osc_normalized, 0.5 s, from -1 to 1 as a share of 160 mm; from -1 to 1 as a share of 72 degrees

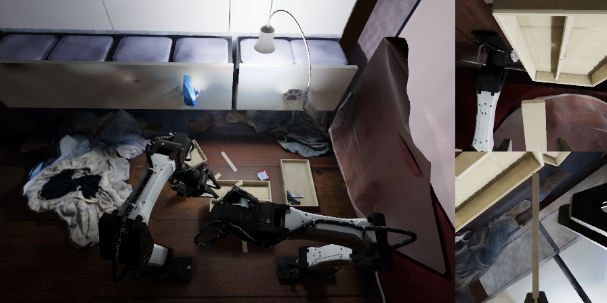R 187 6 265, 84 15 -52, 20 81 55, 3. L 196 68 227, -19 -75 -63, 98 -15 -12, 32. Camera -132 49 943, 56 -2 -83, -1 -100 2

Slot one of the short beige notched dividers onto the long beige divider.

[-0.024, -0.053, -0.096, 0.246, 0.118, -0.177, 1.00, -0.024, 0.222, 0.281, 0.327, -0.480, -0.244, 0.31]
